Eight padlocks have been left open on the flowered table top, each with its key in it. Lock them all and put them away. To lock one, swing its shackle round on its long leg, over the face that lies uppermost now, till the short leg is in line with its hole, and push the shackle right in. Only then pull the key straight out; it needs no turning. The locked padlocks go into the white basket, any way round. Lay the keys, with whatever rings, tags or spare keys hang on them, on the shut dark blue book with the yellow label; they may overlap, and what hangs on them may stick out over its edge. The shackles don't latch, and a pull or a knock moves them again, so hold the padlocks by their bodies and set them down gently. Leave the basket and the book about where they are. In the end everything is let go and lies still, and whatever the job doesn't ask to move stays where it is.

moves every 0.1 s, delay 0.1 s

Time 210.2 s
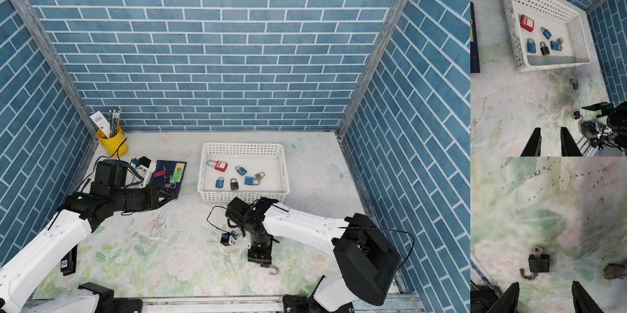C550 R523703322509600500516499599058 L454666350566561544574435480021

R511504491497499495500
R509502493497499496500
R507502495498499497500
R504501497
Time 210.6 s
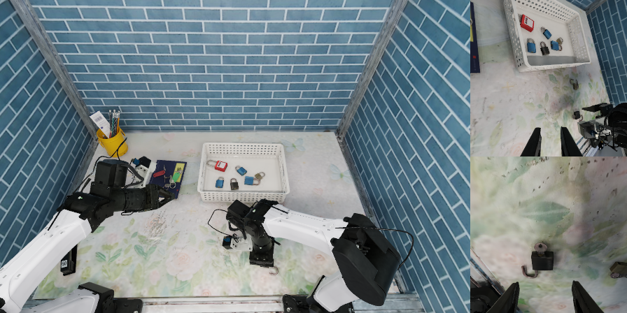C550 R525704320513599498515500599058 L454666350566561544574435480021

R503501498
R501500499
hold
hold
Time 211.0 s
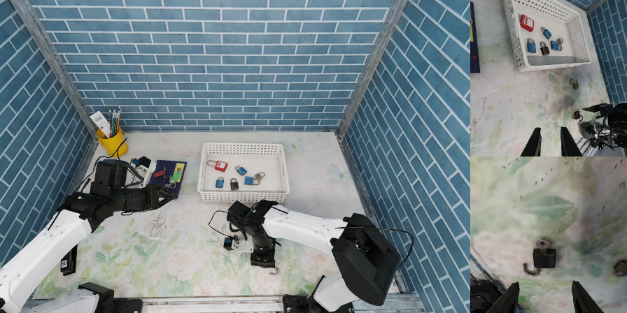C550 R526704319514599498515500599058 L454666350566561544574435480021

hold
R500508500
R500517499500501500500
R499525499
R496528502
R493523505503502503500
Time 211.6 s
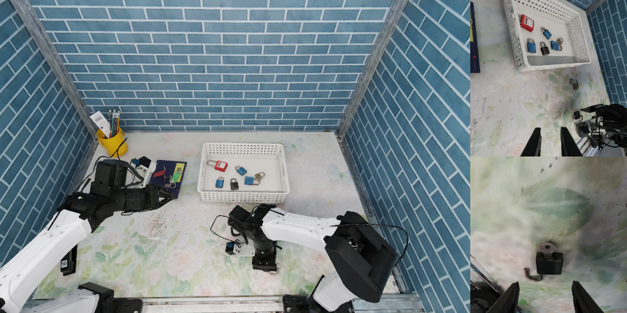C550 R528709317517598495515502599058 L454666350566561544574435480021

R492518507503502504500
R491510507503502504500
R492505507503502504500
R493502505503502503500
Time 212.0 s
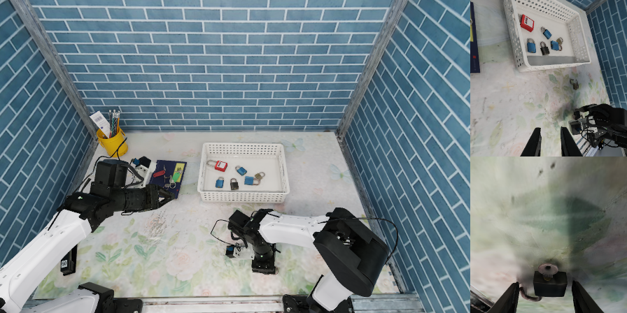C550 R528714318516599496515502599058 L454666350566561544574435480021

R495501504502502503500
R496501503502502502500
R496501503501502502500
R497500503
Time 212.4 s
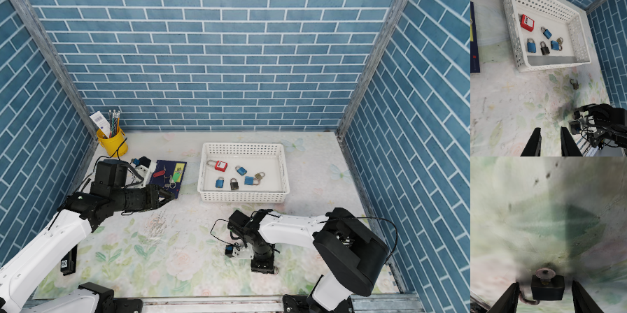C550 R527715318515599497515501599058 L454666350566561544574435480021

R498500502
hold
hold
hold
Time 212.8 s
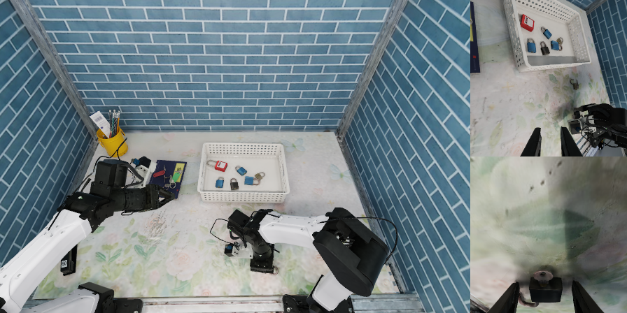C550 R526715319514599497515500599058 L454666350566561544574435480021

hold
R500499500500500500460
R500500500500500500460
R500500500500500500460
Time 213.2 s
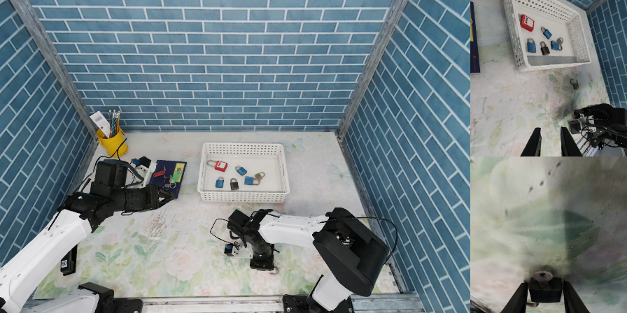C550 R526715319514599497516500599031 L454666350566561544574435480021

R500499500500500500470
R500499500500500500470
R500500500500500500470
R500488500
R500477500500501500490
R498463501502514506490
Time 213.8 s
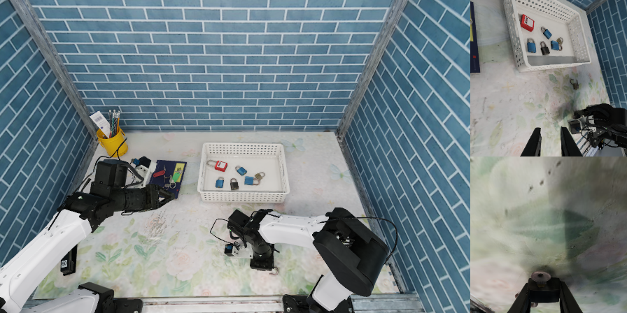C550 R527714318515599497516501599031 L454666350566561544574435480021

R495452504505527512490
R488450508505544518490
R482451510503555522490
R473460514498561525490
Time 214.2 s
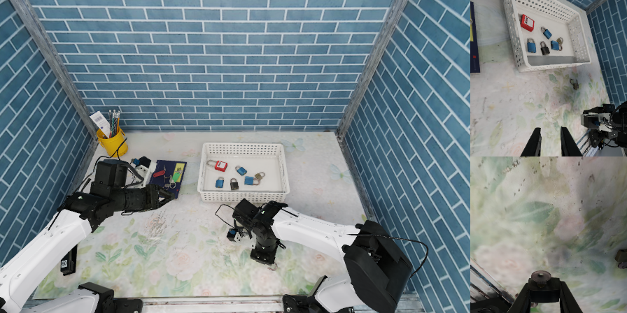C550 R525700322500600502548498588031 L454666350566561544574436480021

R468466517495564528490
R463470520492564531490 L506495494500500500492
R459471523491563533490 L513491489500500500492
R455469528489561536490 L522486483500500500495
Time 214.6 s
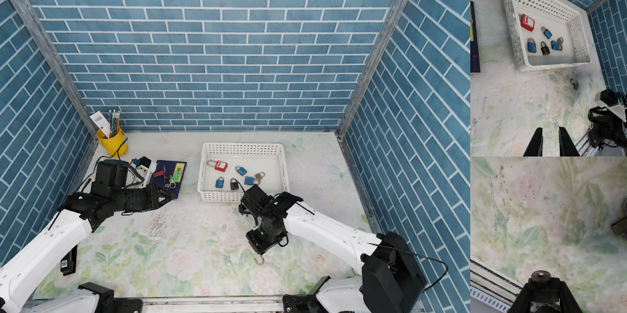C550 R519694325480598502589517542031 L456666349566562543574436480013

R453467530488559538490 L525481480
R453465532485557539490 L522487489
R453465532483554539490 L519494501501496499500
R453465532479551540490 L514501512502495499500
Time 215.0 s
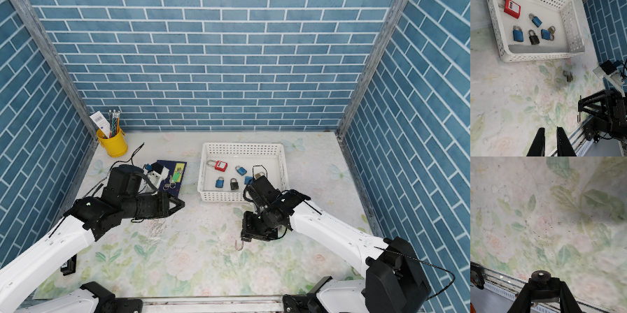C550 R508688332455589509587546484031 L464665343566563539574436479013

R454465532477548541490 L513506518503496499500
R451464534475543541490 L510505515503498499500
R449464536474539540490 L507503511503499499500
R453474533478530535490 L505499508503499498500
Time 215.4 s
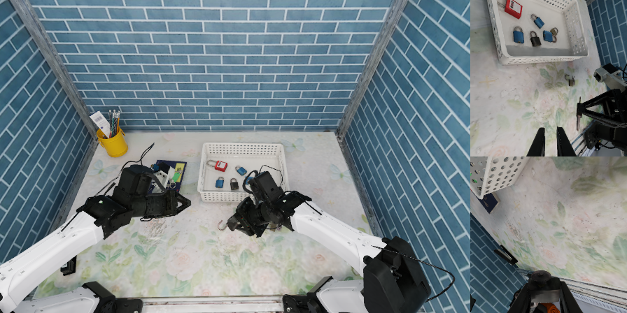C550 R497683339435574515551558436031 L467669347565564541575437481013

R458482528483523530490 L504498505503499498500
R470484519492513522490 L503498503
R479483513498507516490 L503498502
R484480509503502512490 L503497502
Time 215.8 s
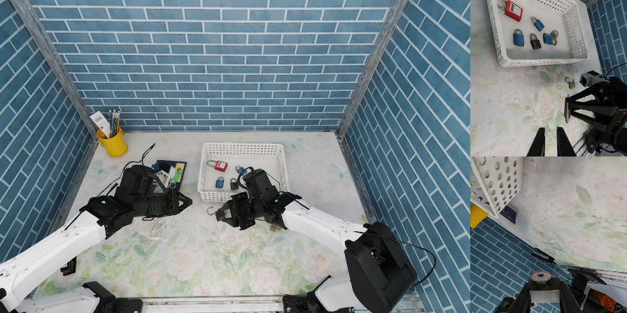C550 R490683345426565519524551418031 L467669347565563543575436481013

R487481506505500509490 L502497502
R489484504505498508490 L502498502
R490486503505498507490 L501498501
R491488502505497506490
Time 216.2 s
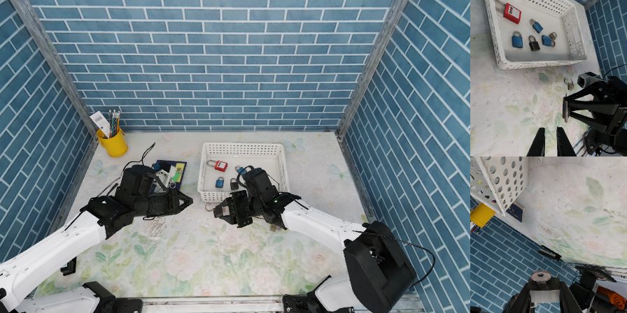C550 R489682346424562520521552417031 L468668348565562543574436480013

R493490502504498504490
R496493501503499502490
R498496501
R500497501
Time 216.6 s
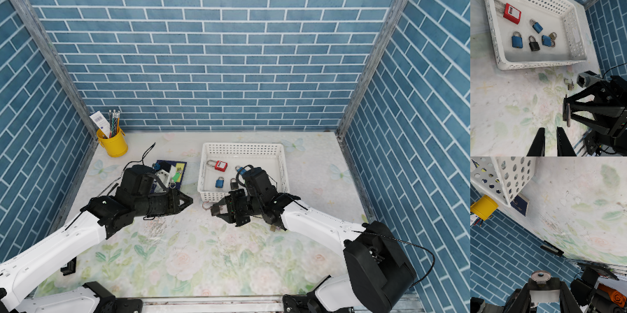C550 R487679346421558520520555419031 L468668348565562543574436480013

R501498501
R501498501
hold
R501498501
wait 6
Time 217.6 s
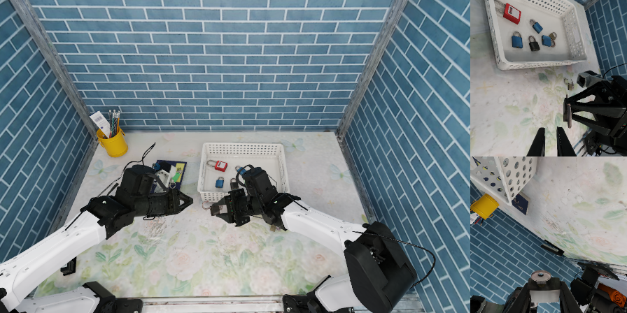C550 R487679346421558520520556420031 L468668348565562543574436480013

hold
hold
hold
R500499502
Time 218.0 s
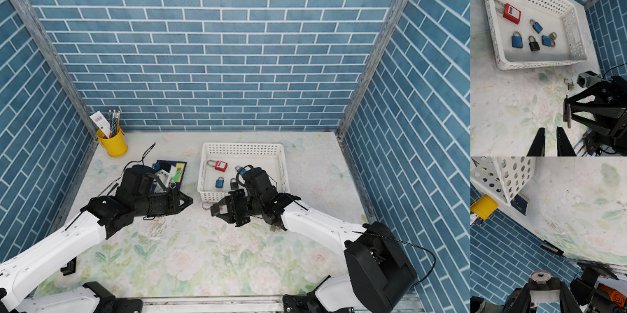C550 R487679346422559520521556419031 L468668348565562543574436480013

R500499502
R499498501 L509498505488493491500
L518497511476485483500
L521502512465477478500
L520507509459473475500
L511513503461473478500
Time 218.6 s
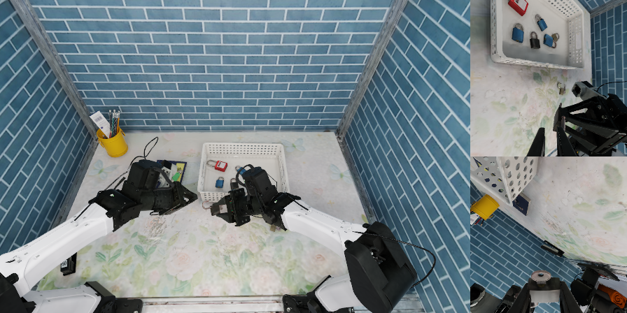C550 R487679347422558521520556420031 L471669351566563541567426506013

L505516501464474482500
L502511500476482488500
L501508500485489492500
L501506499492495496500
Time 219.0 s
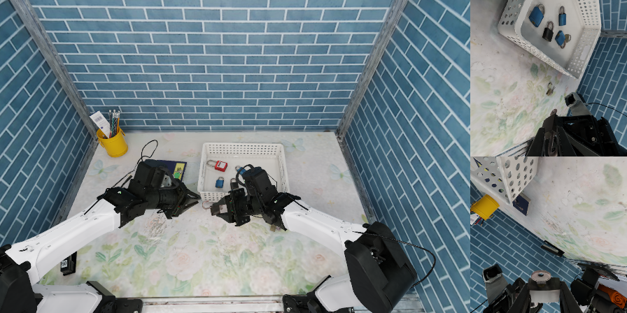C550 R487679347422558521520556420031 L473672352567564538548424544013

L501506499495498497500
L501507498496500498500
L500507498497500499500
L500507497
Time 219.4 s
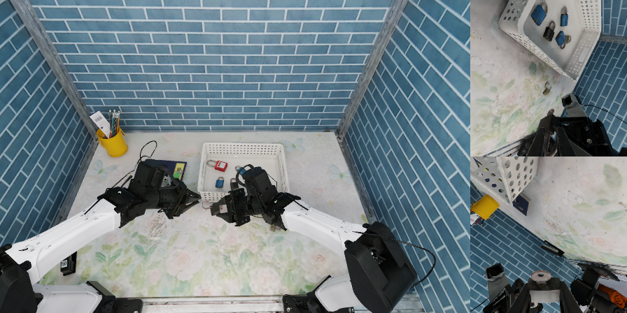C550 R487679347422558521520556420031 L474672352568563537545424547013

L500506497
L500505498
L500503499
hold
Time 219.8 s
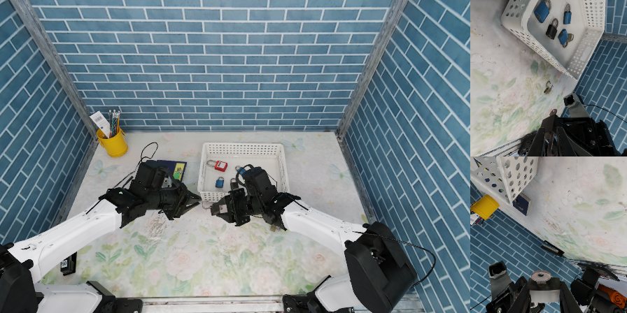C550 R487679347422558521520556420031 L474674351568564536545425548013

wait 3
L506499495500503500500
L513498490501506499500
L515498486501507499512
L517498484501508499512
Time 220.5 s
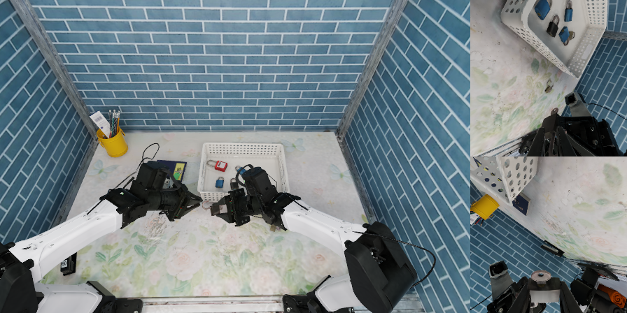C550 R487679346422558521520556420031 L476674349569564534547425547018

L515499485500507500507
L515499484500507500500
L514500483500507500500
L513501482499507500500
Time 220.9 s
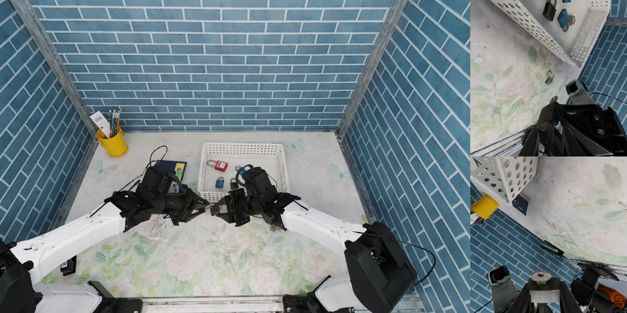C550 R487679346422559521520556420031 L481674345572563529549425543024

L505498483500506501500
L497496484500505502500
L492495489500502502480
L489494492501501502480
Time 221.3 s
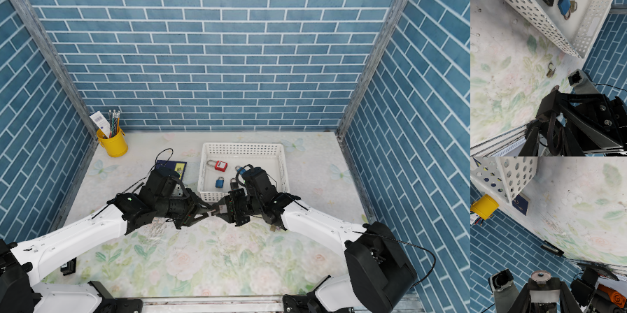C550 R487679346422559521521556420031 L482673342573564526551425542013

L488495495511506508492
R501502501 L489496495521512512500
R501502501 L489497495534526517500
R502503501 L488498496542536519500
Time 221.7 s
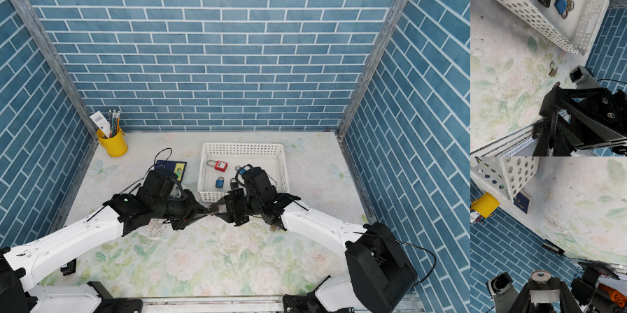C550 R486678346420557520520557420031 L481673341571565528560424526006

R503504500 L492500502545539520505
R503505500 L497502506544539519500
R502505500 L502503509532527513500
R502505500 L507504511521516508500
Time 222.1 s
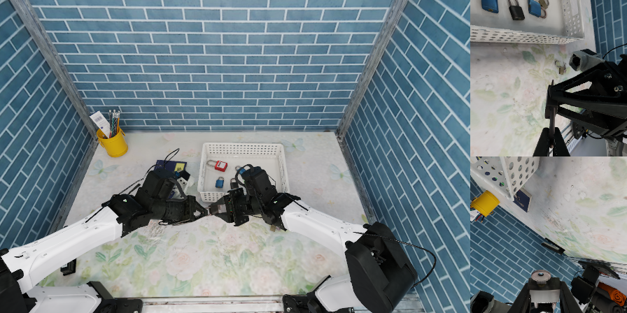C550 R486678346421558521520557420031 L480674341569567527572435475005

R501503499 L510505511512508504500
R500502498 L510506511509505503500
R499502497 L506507509507504504500
R498501496498498501490 L503507505505503505500
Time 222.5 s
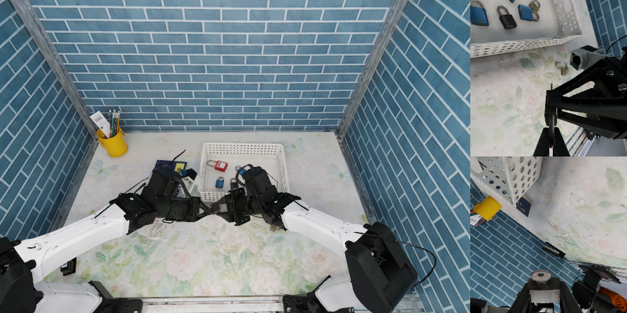C550 R488679348423559523520557420031 L483676344571565527571436469005

R497500495498498502490 L495502498504504505526
R496499495498498502490 L488497492504505506526
R497499496 L485492491503503505516
R498500499 L484487491502501503500
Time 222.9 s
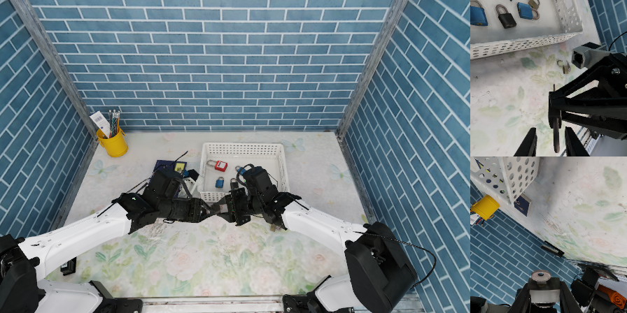C550 R487679346421558520521556420031 L481677342569568525572439466030

R499500501509494496490 L485482493502499500500
R500500502518488492490 L485482495500498499500
R500499502534475485490 L488484500500497499489
R500498504547466480490 L491485504500497499489
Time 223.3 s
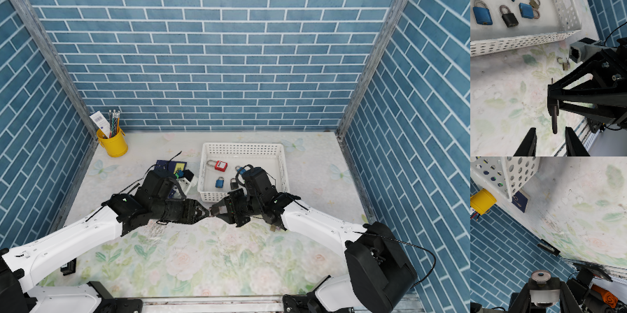C550 R486679345422559518531563428031 L478674341569567527572439467026

R500497506556458476490 L493483507500497498494
R501499506560454474490 L493479509501497498500
R503501505561451472490 L496477511500497497500
R504503505561449471490 L498478512500498497500
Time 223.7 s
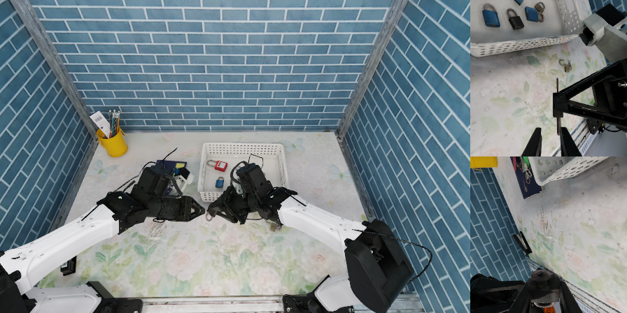C550 R485677346425564518563577488031 L476671343568567528573439470020

R505503504559447471490 L501484512499498498500
R505502505558446471490 L504490512498498499500
R506502505550452474490 L506497509498498499500
R506502504543458477490 L508499508498497499500
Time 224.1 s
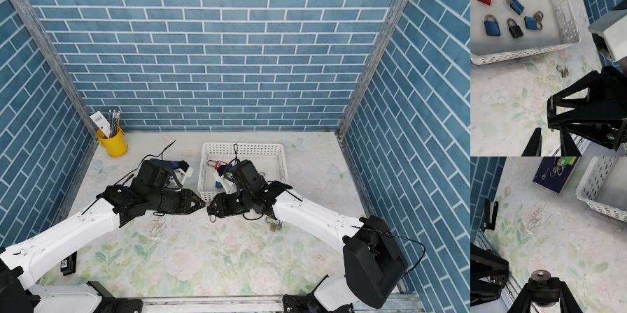C550 R484677346432571517565549557031 L477670346569567528573437472020

R507503504529472483490 L506497506
R506503504518484489490 L505493506
R506502505510492493490 L503491506503499498500
R504501505506497495490 L502490505503499498500
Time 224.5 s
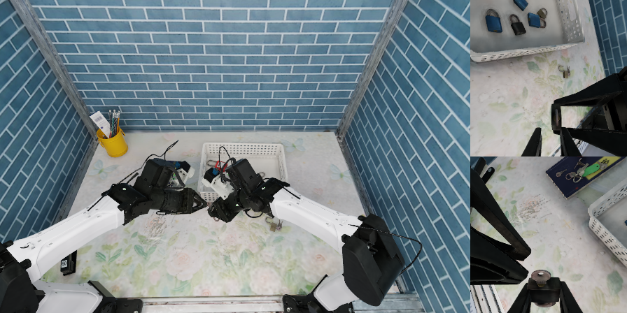C550 R485677346435574517553528580031 L478671347568568528573436475020

R504500505504499496490 L502491505503499499500
R503500506504500497490 L502492504
R502499505503500497490 L501492504
R502499504 L501492503
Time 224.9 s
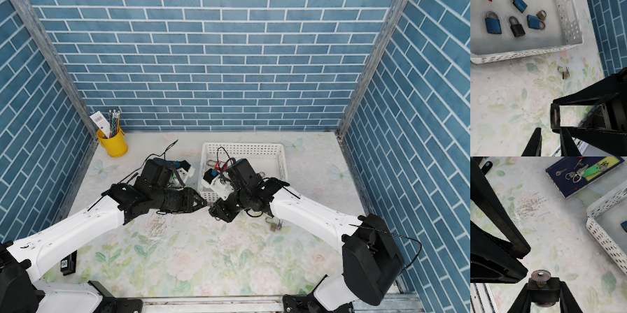C550 R486677346437575518553524581031 L478670347569567529573436474020

R501499502 L501494502
L500497501
hold
hold
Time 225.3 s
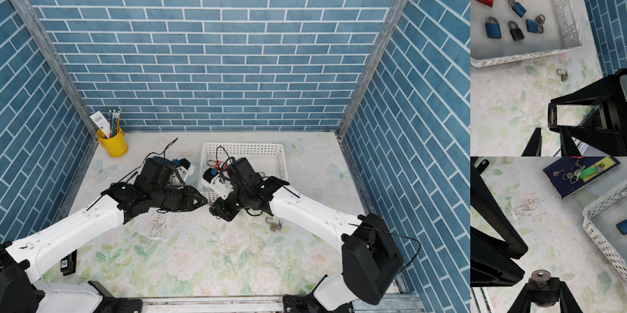C550 R486677347438576519553523582031 L478669348569566530573436474020

hold
L505504500499501497500
L510509501497501495500
L511514503497500496500
L510521502496500499500
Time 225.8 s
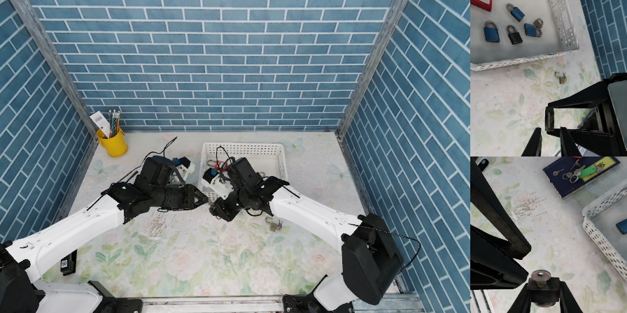C550 R486677347438576519553523582031 L480668350571564531571434474020

L508523499496500501500
L506521498496500502500
L504513500498500501493
L503508502499500500493
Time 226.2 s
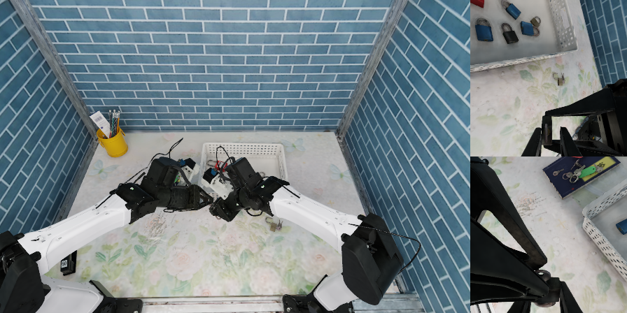C550 R486677347438576519553523582031 L483671350571564530570434474017

L501506501
L501506501
L501507500498500501486
L500507500498500501486
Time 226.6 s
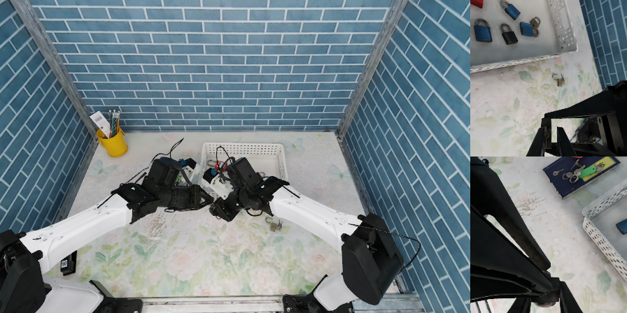C550 R486677347438576519553523582031 L482672351570565531572435475003

L503504499
L503503499
L503503499
L502503499
